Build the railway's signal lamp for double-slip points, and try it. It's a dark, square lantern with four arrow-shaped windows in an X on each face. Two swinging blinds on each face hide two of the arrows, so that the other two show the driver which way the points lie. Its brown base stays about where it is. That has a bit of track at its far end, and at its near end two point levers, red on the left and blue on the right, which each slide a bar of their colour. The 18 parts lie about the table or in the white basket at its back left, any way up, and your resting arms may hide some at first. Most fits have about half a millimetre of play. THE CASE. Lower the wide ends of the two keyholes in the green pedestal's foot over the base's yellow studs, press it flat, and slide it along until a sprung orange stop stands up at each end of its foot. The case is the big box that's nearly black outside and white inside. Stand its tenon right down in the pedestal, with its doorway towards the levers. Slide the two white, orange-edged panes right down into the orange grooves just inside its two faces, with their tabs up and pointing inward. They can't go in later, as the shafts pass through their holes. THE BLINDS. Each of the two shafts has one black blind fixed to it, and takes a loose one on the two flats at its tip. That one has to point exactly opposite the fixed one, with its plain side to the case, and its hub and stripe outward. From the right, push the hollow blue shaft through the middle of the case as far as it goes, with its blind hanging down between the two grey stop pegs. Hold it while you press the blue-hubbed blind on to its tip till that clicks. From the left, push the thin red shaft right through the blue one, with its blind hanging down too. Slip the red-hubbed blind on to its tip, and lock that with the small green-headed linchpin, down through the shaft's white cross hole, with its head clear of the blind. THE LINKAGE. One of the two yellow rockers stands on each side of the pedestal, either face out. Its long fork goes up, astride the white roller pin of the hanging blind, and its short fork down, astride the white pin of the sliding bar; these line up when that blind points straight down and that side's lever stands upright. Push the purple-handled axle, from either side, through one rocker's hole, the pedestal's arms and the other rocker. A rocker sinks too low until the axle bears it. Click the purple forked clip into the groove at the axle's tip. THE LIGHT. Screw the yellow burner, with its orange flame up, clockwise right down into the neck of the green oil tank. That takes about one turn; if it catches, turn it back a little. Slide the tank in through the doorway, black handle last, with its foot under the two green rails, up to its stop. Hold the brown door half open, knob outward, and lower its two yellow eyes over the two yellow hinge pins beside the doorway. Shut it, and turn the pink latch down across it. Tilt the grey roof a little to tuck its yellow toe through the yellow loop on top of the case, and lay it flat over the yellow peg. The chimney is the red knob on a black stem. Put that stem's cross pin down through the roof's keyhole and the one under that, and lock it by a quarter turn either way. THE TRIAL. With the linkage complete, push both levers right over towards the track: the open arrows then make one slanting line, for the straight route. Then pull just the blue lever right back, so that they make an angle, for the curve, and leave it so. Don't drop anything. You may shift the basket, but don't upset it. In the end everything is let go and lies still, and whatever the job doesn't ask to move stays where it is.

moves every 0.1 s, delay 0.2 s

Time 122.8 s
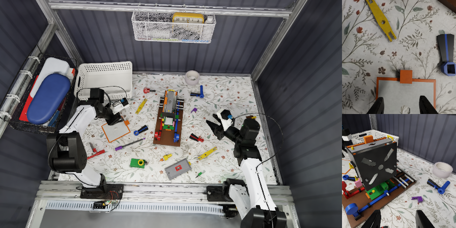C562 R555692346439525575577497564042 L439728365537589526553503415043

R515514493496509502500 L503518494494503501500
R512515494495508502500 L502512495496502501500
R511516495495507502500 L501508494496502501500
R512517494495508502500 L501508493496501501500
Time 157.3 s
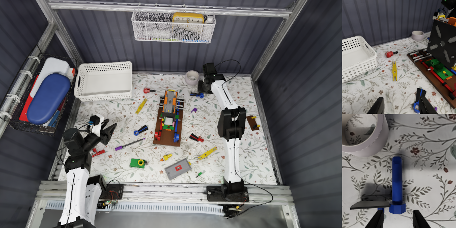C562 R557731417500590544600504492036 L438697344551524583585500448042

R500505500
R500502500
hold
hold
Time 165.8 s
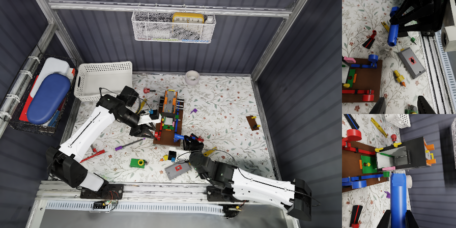C562 R520698324463532588513409538017 L488689326571567479489481402039

R469483501514500503490
R474477504513500507490
R477477503511500508490
R482477502509500509490
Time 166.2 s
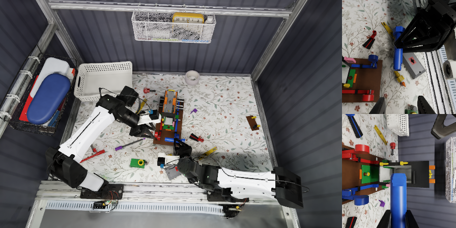C562 R509701324462526589502404529017 L488689326571567479489481402039

R485478502508501508490
R487479501507501508490
R488481501506501507490
R489481501505501507490
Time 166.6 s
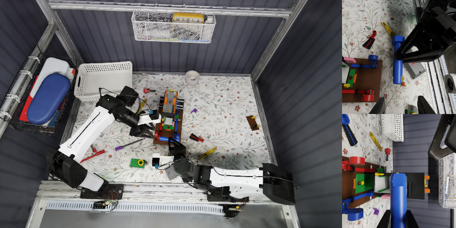C562 R504701325460520589501403523017 L488689326571567479489481402039

R489481501505501507490
R488480501504501507490
R488480500504500508490
R490478500504501508490
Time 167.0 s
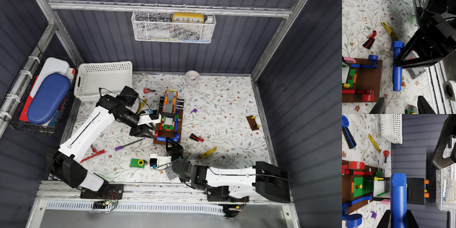C562 R502702325460519590499402520017 L488689326571567479489481402039

R492476500503501509490
R493477500503501509490
R495477500502501509490
R495477500502502509490
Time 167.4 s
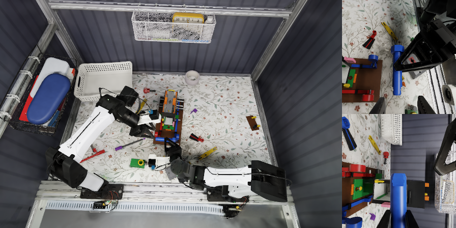C562 R501702325459518589499402519017 L488689326571567479489481402039

R495478500502502509490
R496480501502502508490
R499487501501501506490
R500494501
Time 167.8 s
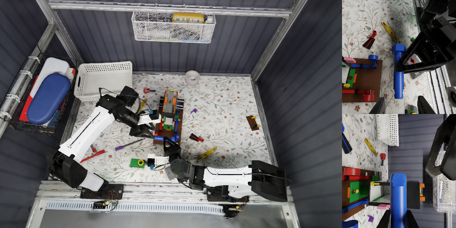C562 R499697325459514590505402517017 L488689326571567479489481402039

R501498500
hold
hold
L506507499500498500500
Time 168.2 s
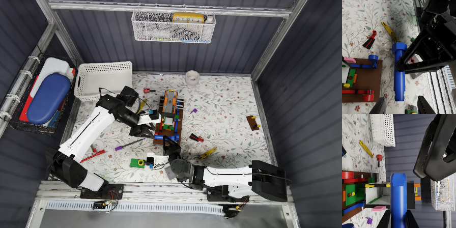C562 R499697325459513590506402517017 L488689326571567479489481402039

L511513497501496500500
L511515497500496500500
L511515499500496501500
L511514503501496500500
L510515502
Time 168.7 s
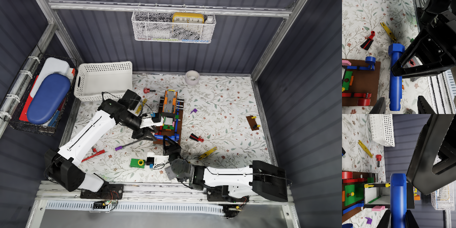C562 R499696325459513590507402517017 L492692324572567481492482402039

L507512501
L506509503
L506509502
L506511500
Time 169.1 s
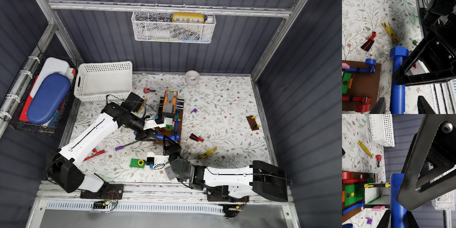C562 R499696325459513590507402517017 L494694324572567483493482402039

L506512499
L506512500
L504510500
L502508501
